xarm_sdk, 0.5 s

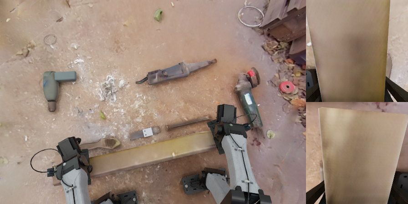R 163 -308 68, 1 -25 -97, -100 -7 1, 92. L 169 304 67, 1 29 -96, 100 -4 0, 91. Camera 99 10 949, 31 -7 -95, -23 -97 0
right.set_servo_cartesian([163.2, -307.7, 68.2, 179.5, -14.5, -85.8])
right.set_gripper_position(848)
left.set_servo_cartesian([169.1, 303.5, 66.7, -179.7, -16.9, 87.9])
left.set_gripper_position(843)

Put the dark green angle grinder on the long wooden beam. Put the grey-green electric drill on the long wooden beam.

right.set_servo_cartesian([163.0, -307.3, 126.0, 179.2, -12.7, -87.5])
right.set_gripper_position(850)
left.set_servo_cartesian([169.9, 300.5, 123.2, -179.2, -14.4, 87.2])
left.set_gripper_position(848)
